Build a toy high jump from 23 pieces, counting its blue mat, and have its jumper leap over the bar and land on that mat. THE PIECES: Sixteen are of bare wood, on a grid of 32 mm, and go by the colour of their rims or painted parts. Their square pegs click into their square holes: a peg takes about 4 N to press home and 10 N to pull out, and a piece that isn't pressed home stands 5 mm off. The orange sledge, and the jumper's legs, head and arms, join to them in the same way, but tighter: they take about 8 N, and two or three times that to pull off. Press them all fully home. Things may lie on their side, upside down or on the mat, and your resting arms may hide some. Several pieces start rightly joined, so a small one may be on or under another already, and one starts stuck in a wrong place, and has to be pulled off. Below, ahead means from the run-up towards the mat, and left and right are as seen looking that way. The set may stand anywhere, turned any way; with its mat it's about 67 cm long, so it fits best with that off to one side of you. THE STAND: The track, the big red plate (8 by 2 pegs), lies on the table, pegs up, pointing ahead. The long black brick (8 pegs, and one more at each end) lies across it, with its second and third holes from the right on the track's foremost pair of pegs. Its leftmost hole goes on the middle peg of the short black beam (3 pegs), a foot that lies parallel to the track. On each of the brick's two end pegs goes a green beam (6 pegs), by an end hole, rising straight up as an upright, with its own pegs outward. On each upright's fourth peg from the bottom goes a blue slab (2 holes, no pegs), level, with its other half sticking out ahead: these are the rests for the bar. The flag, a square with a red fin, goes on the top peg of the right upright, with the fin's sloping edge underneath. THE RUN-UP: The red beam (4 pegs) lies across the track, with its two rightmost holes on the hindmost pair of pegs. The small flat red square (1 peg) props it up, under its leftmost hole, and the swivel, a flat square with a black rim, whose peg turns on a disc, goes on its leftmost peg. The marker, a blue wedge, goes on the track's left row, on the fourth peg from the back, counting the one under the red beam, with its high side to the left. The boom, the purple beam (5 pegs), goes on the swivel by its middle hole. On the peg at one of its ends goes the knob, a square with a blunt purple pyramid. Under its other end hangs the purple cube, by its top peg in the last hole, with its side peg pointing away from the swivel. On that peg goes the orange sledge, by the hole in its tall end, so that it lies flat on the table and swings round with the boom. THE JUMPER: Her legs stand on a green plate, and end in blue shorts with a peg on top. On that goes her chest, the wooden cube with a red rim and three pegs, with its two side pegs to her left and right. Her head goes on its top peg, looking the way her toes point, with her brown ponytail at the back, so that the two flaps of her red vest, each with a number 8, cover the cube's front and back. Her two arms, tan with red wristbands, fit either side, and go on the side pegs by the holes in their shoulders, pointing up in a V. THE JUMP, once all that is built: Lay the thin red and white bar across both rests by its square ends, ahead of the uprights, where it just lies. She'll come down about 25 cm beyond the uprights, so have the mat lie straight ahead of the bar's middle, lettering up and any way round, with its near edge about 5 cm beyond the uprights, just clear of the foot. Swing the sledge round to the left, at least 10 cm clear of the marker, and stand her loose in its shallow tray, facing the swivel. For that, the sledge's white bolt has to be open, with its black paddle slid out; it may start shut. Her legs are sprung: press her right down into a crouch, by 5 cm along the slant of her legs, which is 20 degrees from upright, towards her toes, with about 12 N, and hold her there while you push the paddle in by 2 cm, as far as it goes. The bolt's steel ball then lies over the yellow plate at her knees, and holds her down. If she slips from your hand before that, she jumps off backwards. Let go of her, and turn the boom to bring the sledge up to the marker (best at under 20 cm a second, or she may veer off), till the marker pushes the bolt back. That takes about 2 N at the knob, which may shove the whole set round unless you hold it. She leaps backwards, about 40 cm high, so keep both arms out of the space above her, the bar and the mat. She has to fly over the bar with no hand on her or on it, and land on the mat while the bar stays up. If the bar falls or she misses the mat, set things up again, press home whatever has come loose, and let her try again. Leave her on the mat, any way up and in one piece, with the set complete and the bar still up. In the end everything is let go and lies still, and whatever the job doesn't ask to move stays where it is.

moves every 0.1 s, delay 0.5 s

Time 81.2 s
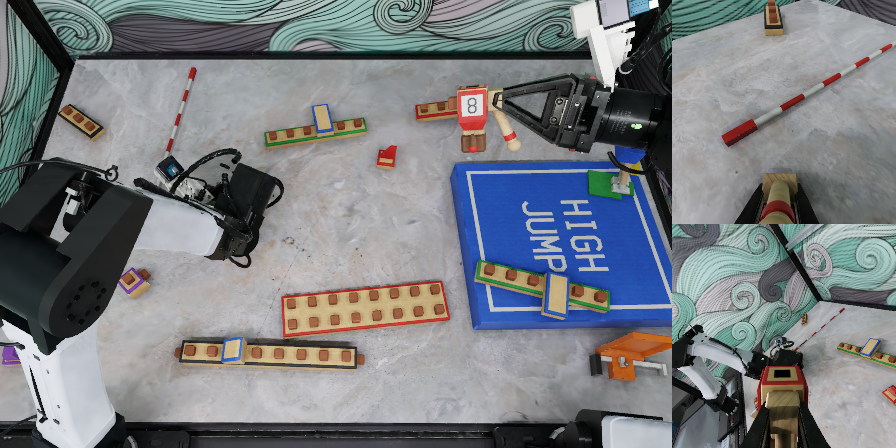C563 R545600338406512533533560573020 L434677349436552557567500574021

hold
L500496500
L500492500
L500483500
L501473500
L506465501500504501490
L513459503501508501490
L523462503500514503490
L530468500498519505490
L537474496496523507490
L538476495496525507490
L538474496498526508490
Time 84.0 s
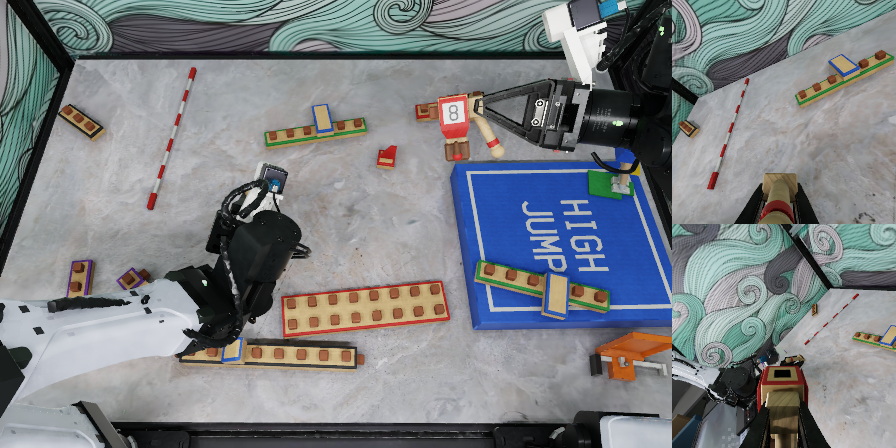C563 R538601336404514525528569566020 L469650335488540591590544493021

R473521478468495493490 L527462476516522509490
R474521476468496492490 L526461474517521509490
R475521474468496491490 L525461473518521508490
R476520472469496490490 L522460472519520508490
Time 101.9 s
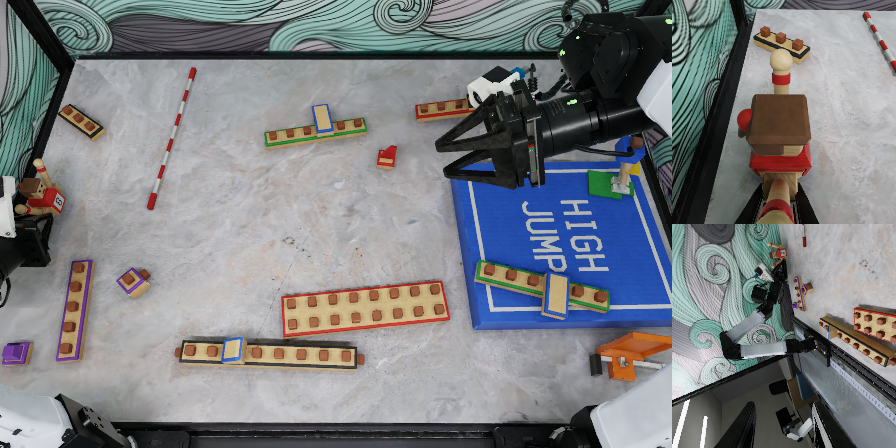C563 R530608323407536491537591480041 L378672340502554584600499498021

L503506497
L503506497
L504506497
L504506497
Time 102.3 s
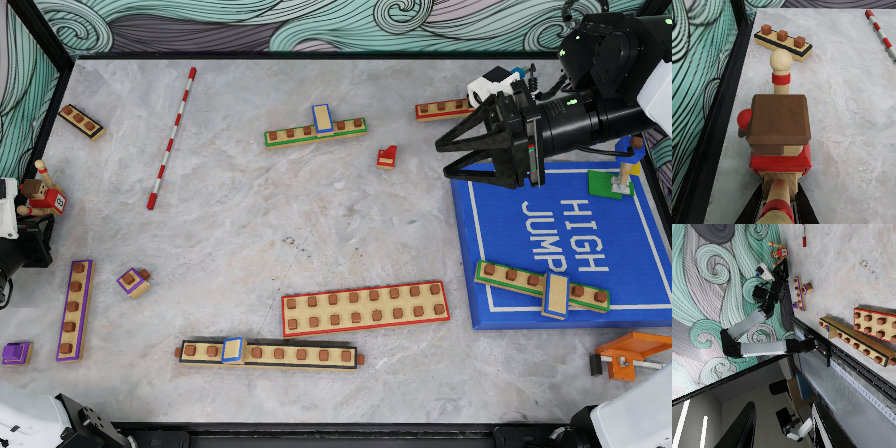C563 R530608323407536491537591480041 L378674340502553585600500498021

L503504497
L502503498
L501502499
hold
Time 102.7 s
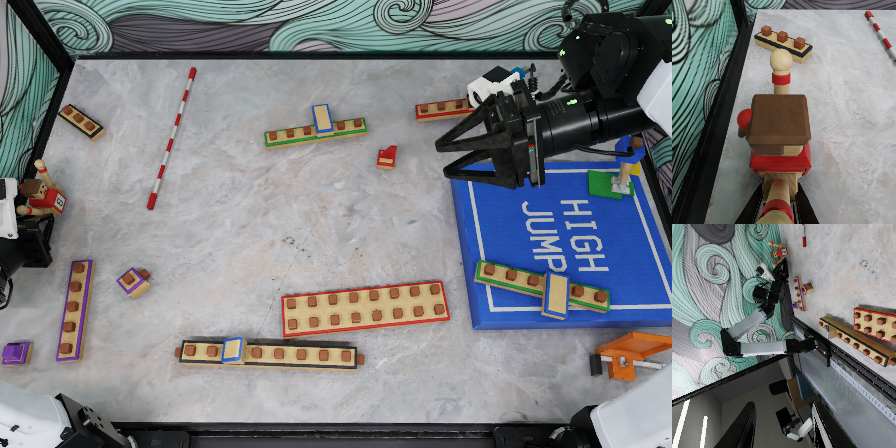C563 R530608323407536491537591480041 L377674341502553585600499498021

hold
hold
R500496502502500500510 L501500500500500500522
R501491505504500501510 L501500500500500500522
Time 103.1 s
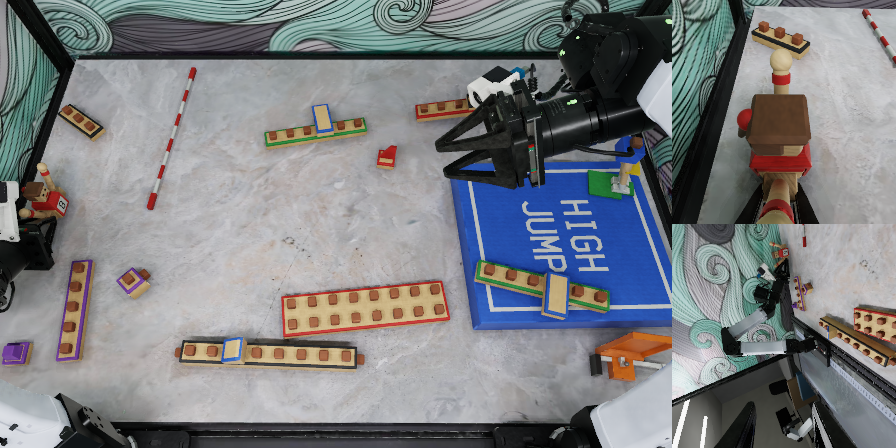C563 R530608323407536491537591480041 L378675340503553585600498497021

R501481510509500501506 L500498496500500500517
R502474513512500501500 L500497493
R503468514515500501500 L499492485
R504465514516500501500 L498485479
R504465512517499501500 L497477476498498500500
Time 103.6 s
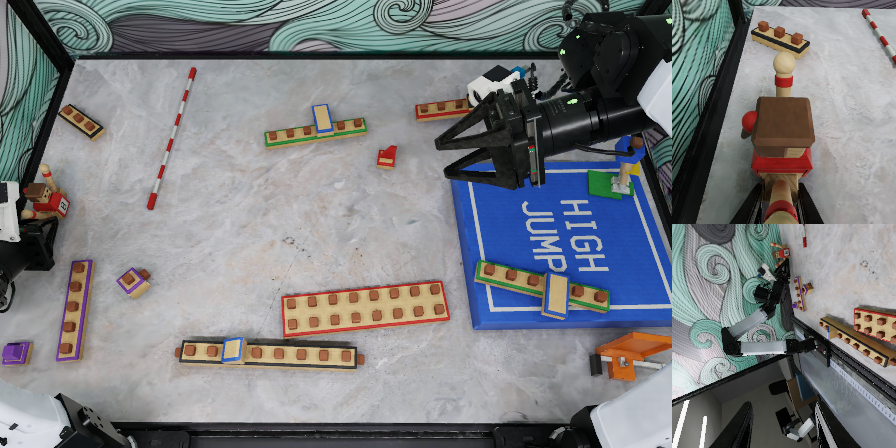C563 R530607323407536491537591481048 L378675340503552585600498497033

R504466511517499501500 L497474477495497500500
R504468508517499500500 L498475479490493497500
R504468506517499500500 L499478480485490495500
R504473505517499499500 L498479478480485494500
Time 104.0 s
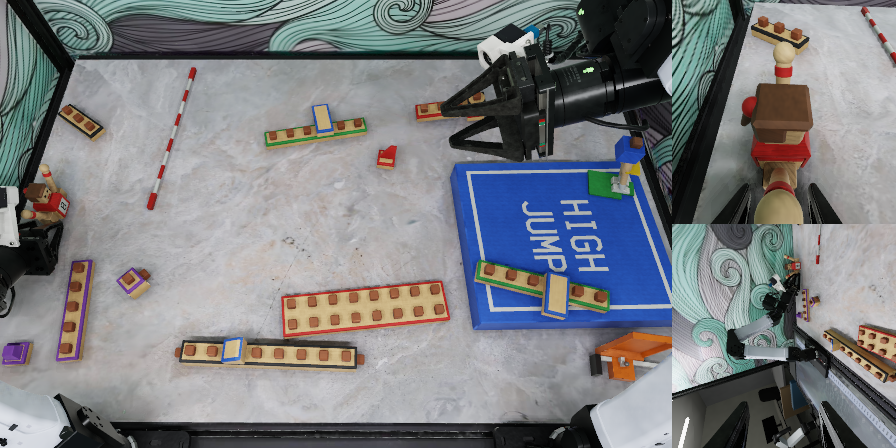C563 R530598328407536497536593494050 L378676337504553585600497498042

R504478506516499498500 L496476476477482493500
R502496511515498495500 L497474476477480494510
R500511517514497492500 L501475477476480494510
R498528521513496488500 L499479493480480496505
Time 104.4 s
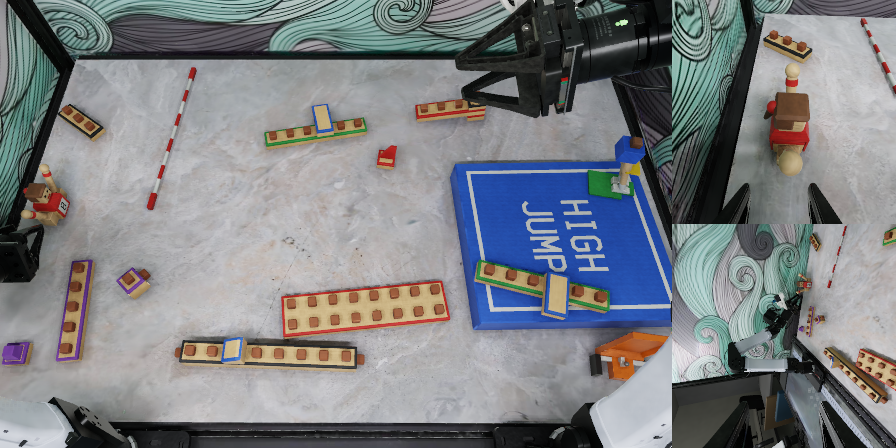C563 R532586333406534504535593512050 L377667331500554584600498502042

R497537524512495486500 L495481508483481498500
R497531518510495488500 L493487509488484500500
R495527514511495489500 L490490516492485501500
R496524511511495490500 L489491521494485502500
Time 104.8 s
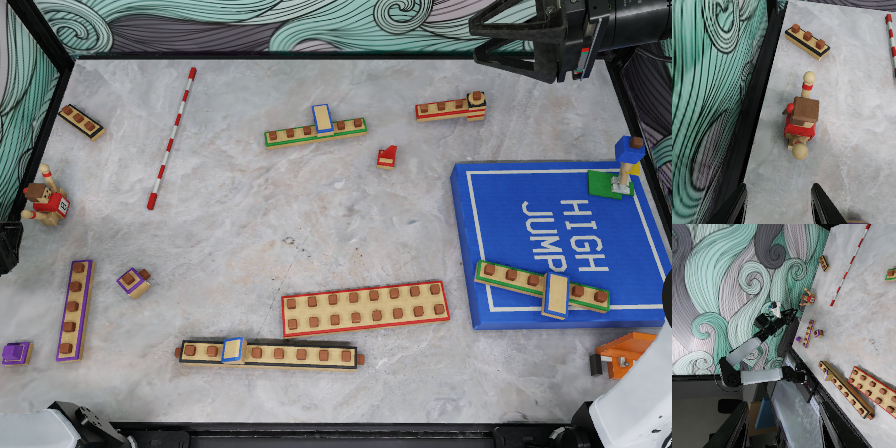C563 R532578335407534509536589528050 L375657327490566574599497516049

R495525512512494490500 L488487532496486503500
R495523511509495492500 L490485527499489504500
R495528513507495491500 L490483526501488504500
R495529514508494490500 L492482529501488505500
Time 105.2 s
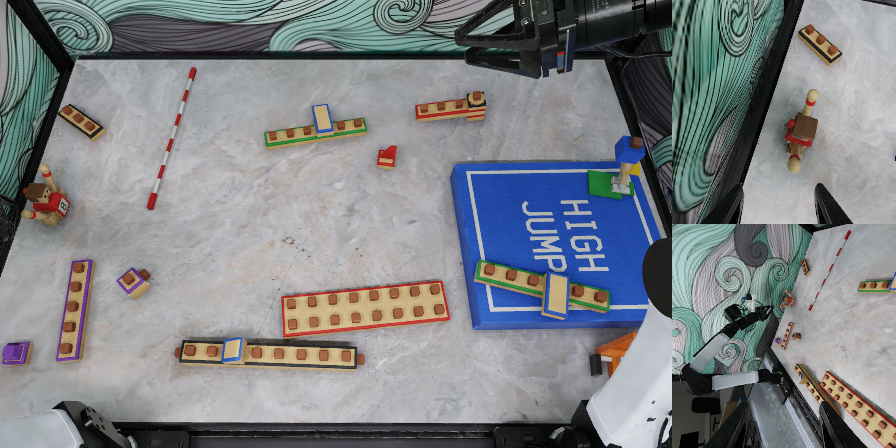C563 R533587343410543510544582536050 L375650331483575564596499527051

R495531515509494490500 L493479539503487506500
R495525512508495492500 L495480531503490505500
R496523511509494492500 L495481529504488505500
R496525511509494491500 L496480531505487505500
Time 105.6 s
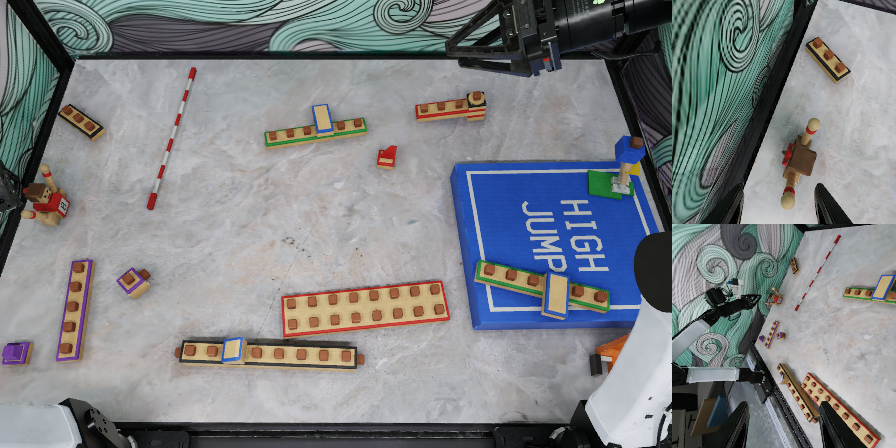C563 R532592345413549510548576544050 L374649341478577561594500534051

R495530513508493490500 L498477539506487506500
R495525511507494491500 L499479531505489505500
R496525511507493491500 L500478530506489505500
R496524511509493491500 L501478531507487505500
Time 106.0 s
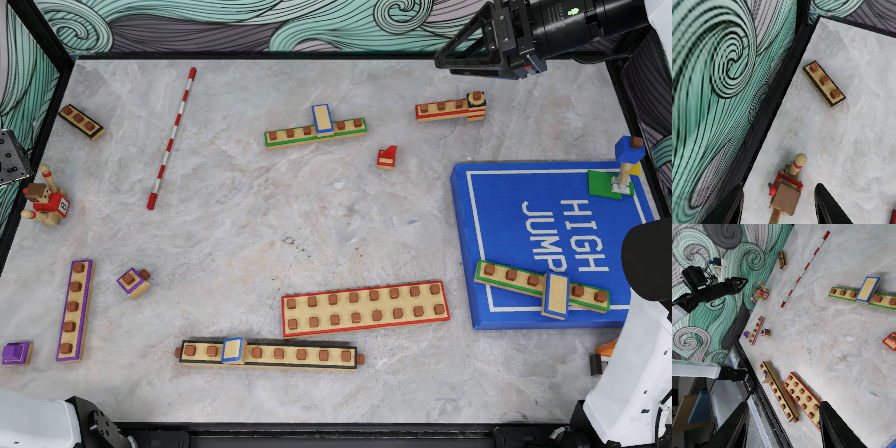C563 R531599349417555510552569550051 L376646351473575560592502538051

R496525511510492490500 L505477538509487505500
R496521508508493492500 L504480529507489505500
R495524509507493492500 L507479528508489504500
R496526510507493491500 L507477528509488504500
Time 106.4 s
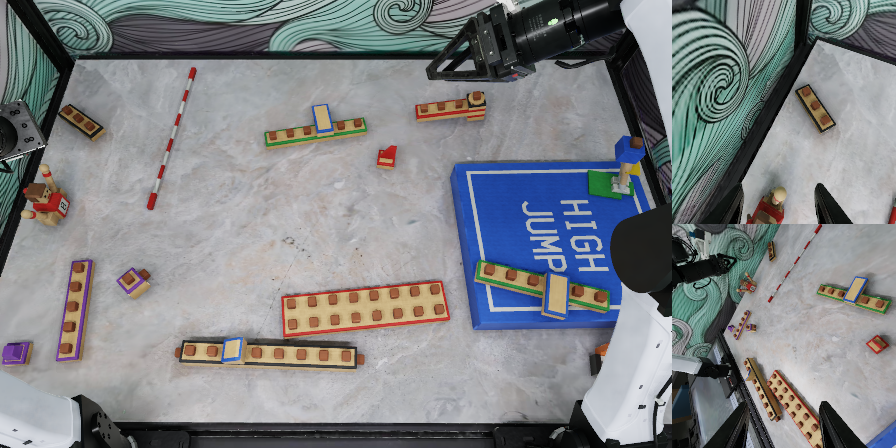C563 R531606352421561509554563555051 L378643362468572561590503544051

R496528511508492490500 L511475535511487504500
R496523509507493492500 L509480527509489504500
R496523509508492492500 L512480526510489503500
R496523509508492492500 L512479525511488503500
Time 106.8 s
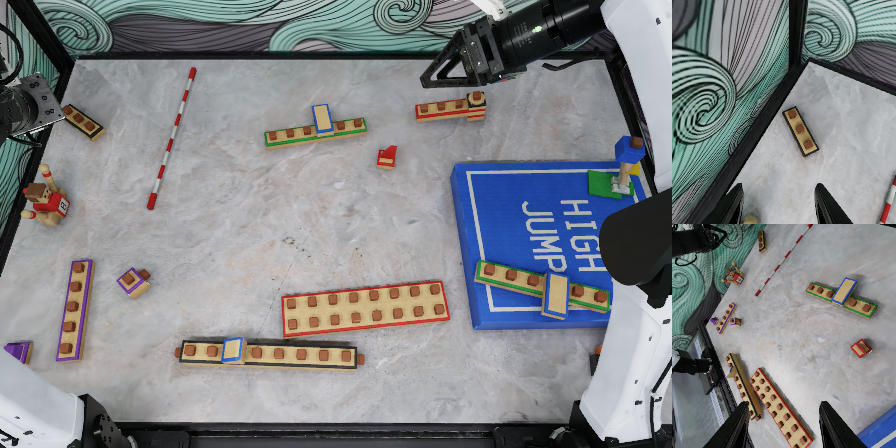C563 R530611355425566509556555562051 L382640372463568563587502549051

R496526510509491491500 L517476531512487503500
R496523508507493492500 L512478524510489503500
R496527509507491491500 L515482524511488502500
R496532510507490489500 L515486523512486502500
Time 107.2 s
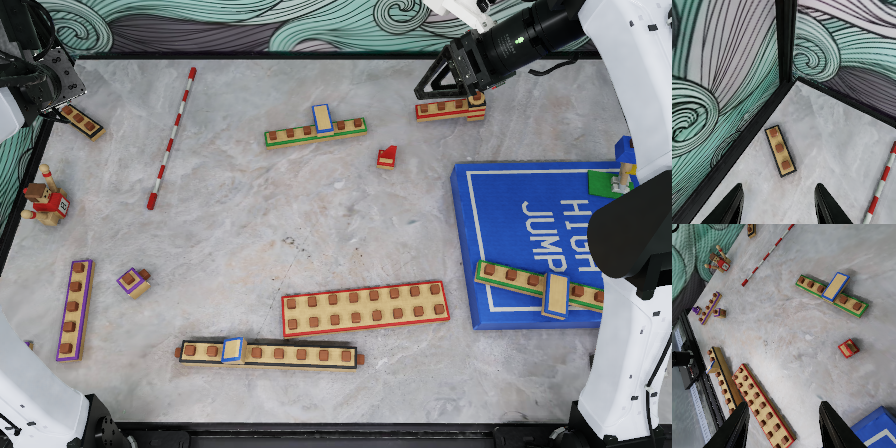C563 R530618357430571507556549567051 L388637382459563566585500553051

R496532509506491490500 L512488521511487502500
R496534509507489489500 L504503515509486503500
R497534510509488488500 L495516509507486503500
R498535510509487487500 L483525503505485504500
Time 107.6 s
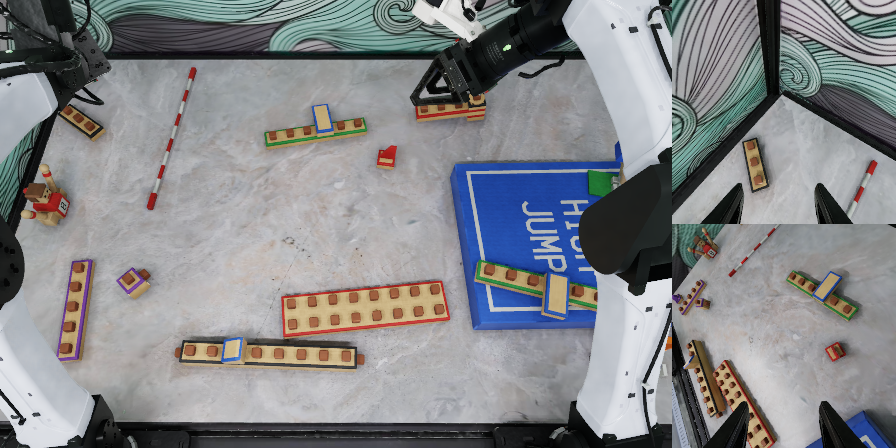C563 R530623360434574508555540573051 L395635391455558568582496557051

R498535509508488488500 L479532497502486504500
R498532508507488489500 L476535491500486504500
R498522506506491492500 L479523492501488504500
R498522505505491491500 L476523490501488504500
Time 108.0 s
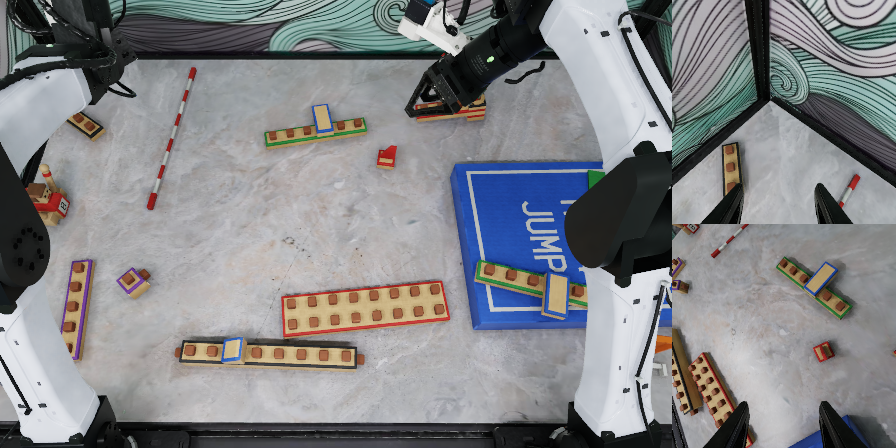C563 R529632362440580507552532579051 L401637397451553569578492562051

R498523506505491491500 L475524488501488504500
R497526506506490490500 L473532485500487504500
R497522504505491492500 L477526487499489504500
R498523504505490492500 L477527485499489504500
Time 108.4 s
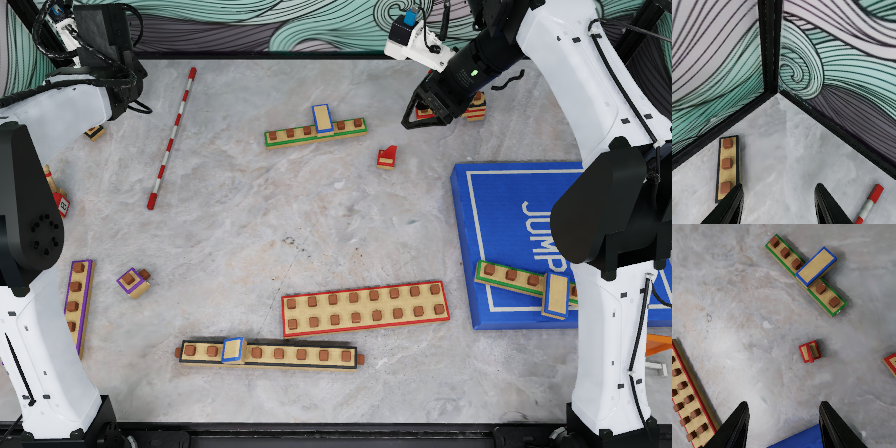C563 R529640365447585506547523586051 L398649397445553565574493567051

R499528504504489491500 L477526484500489504500
R499532504503489490500 L477526484500488505500
R498535504504488489500 L478525484500489504500
R498531504505488489500 L481518486500490504500
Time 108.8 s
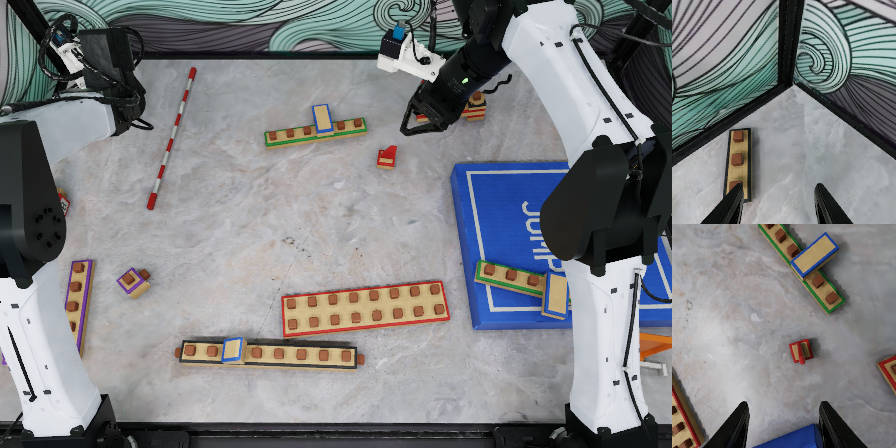C563 R529646367453588506542516589051 L393658395441553561569495572051

R498524504506488490500 L485510488501491504500
R499524503504489490500 L487502492501492504500
R500525501502490491500 L489499493501493504500
R500523501502491492500 L490499493500493504500
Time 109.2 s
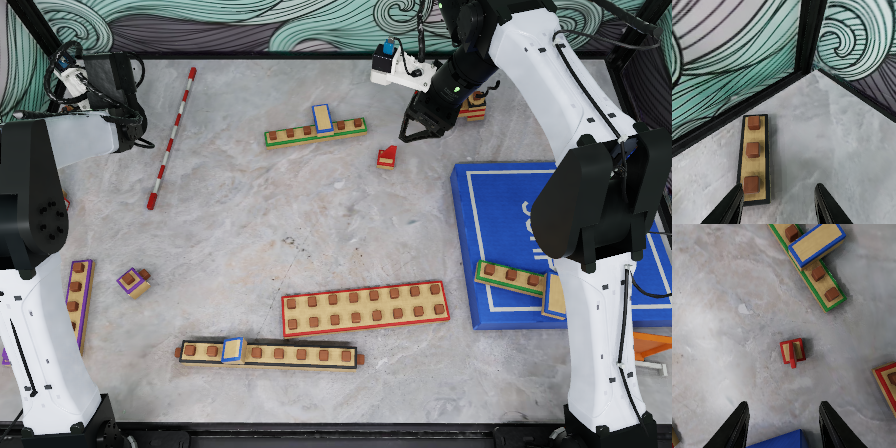C563 R529653368459591506536510593051 L389668391437554557566498575051

R499518500502492493500 L490500493500493503500
R498514501503493494500 L491501492499494503500
R498512500502494495500 L491501492499494503500
R498515499501494495500 L492501493499495503500
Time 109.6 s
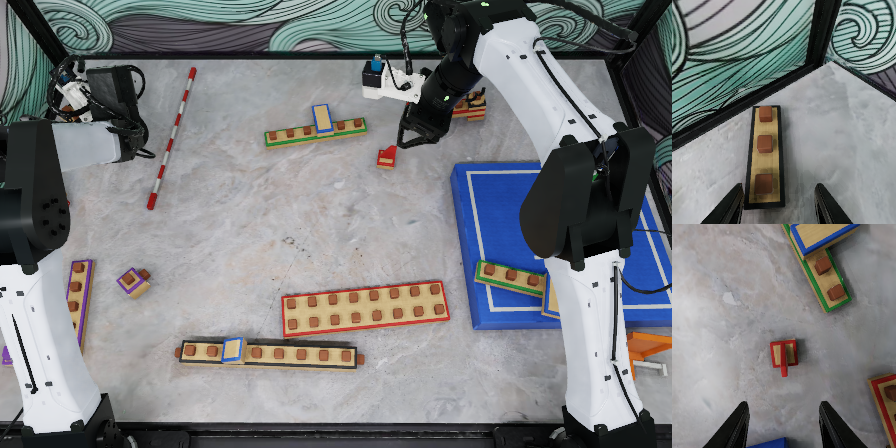C563 R529658370465594507527503596051 L387672390435553555564498577051

R499517498500494495500 L494501495499496502500
R498517498500495495500 L497501496499497501500
R498514497500496496500 L499500498
R498510497500496497500
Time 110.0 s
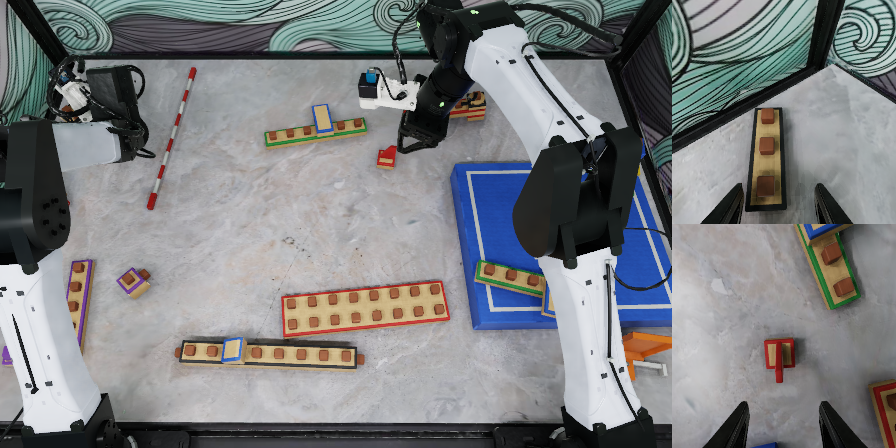C563 R529662371470595507522500597051 L386672389434552554562498578051

R498509496499497497500
R498509495499497497500
R498509495499497497500 L501499502
R498509495498498498500 L501499502
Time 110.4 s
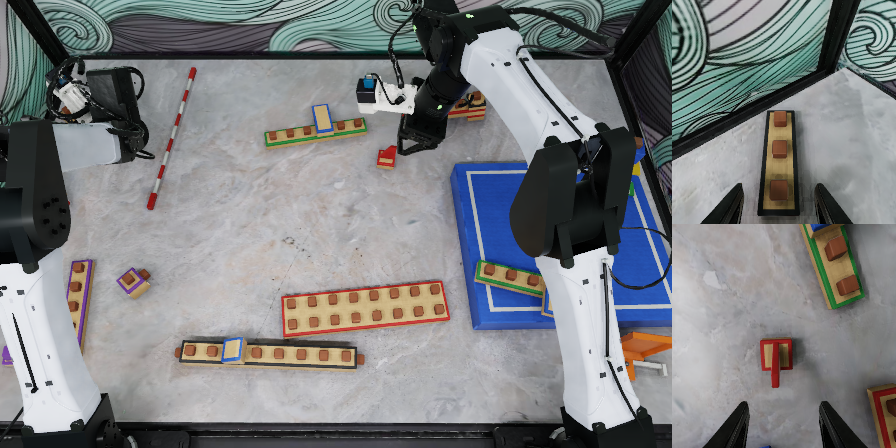C563 R529664371472596507519498598051 L385672388431551551559499581051

R499507496 L501498502
R501505498 L501498503
R502503499 L501498503
L501498503
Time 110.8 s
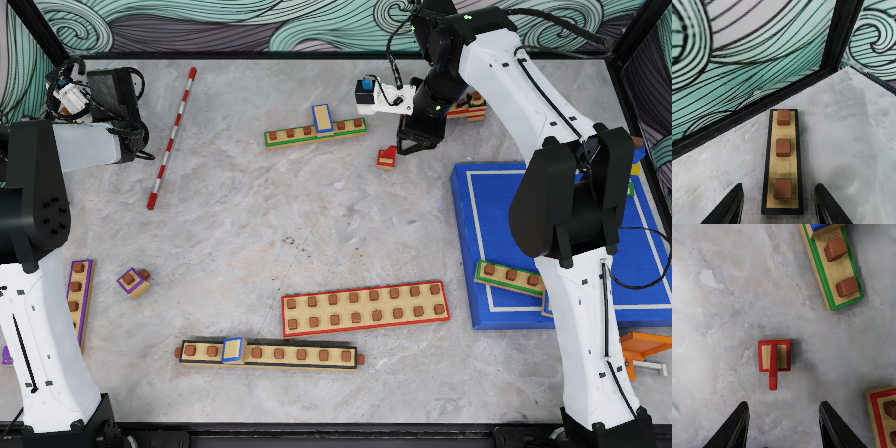C563 R529664372473596508518497598051 L384672387430551550558500581051

L501498502
L501499502
hold
hold
